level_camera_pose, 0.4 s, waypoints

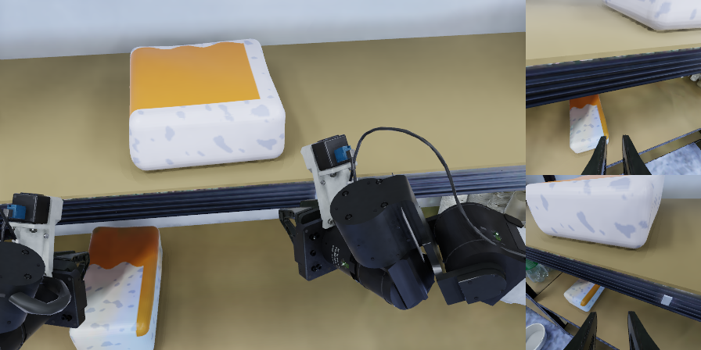R 38 453 519, -52 26 81, 85 7 52, 30. L -229 503 490, 23 31 92, 97 -7 -22, 16. Camera 868, 0 61 80, 100 1 0
R509613380448526581585507552030 L443626373523531592597493478016

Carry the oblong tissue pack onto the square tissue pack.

R494642382458523588591503542031 L447662385511528595599497489016
